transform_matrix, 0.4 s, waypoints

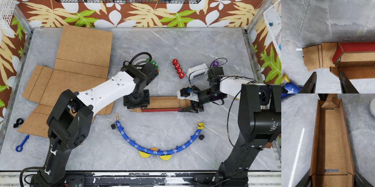R 326 -183 13, -2 77 -64, 100 3 0, 60. L 304 4 36, -6 -7 -100, 4 -100 6, 35. Camera -4 -2 854, 41 -1 -91, -1 -100 0
right matrix: -0.022 1.000 -0.020 0.326 0.642 0.029 0.766 -0.183 0.766 0.004 -0.642 0.013; gripper: 0.060
left matrix: 0.998 0.040 -0.057 0.304 0.036 -0.997 -0.067 0.004 -0.060 0.065 -0.996 0.036; gripper: 0.035

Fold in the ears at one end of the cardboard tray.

right matrix: -0.034 0.999 -0.010 0.326 0.662 0.030 0.749 -0.187 0.749 0.019 -0.663 0.011; gripper: 0.056
left matrix: 1.000 0.027 0.009 0.317 0.029 -0.914 -0.405 0.052 -0.002 0.405 -0.914 0.058; gripper: 0.002
